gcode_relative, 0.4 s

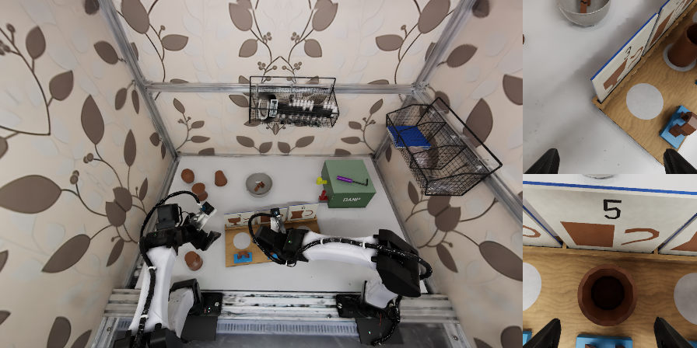R 222 9 104, 62 10 -78, 18 -98 1, 73. L 220 252 161, 52 -47 -72, -67 -74 1, 80. Camera -124 55 898, 63 1 -77, 1 -100 -1

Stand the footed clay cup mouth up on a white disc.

T1 G91 G1 X-0.2 Y0.1 Z0.1 A0.0 B0.0 C0.0 S73.5
T2 G91 G1 X-23.4 Y37.2 Z-17.1 A11.5 B9.6 C0.1 S81.6
